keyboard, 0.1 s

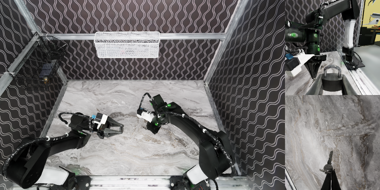R 34 766 381, -40 91 8, 49 14 86, 2. L -109 646 316, 98 -6 -18, -17 6 -98, 32. Camera 892, 0 78 63, 100 0 0

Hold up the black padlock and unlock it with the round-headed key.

R> d4 f2 w1 e1 l2 x2 L> x32
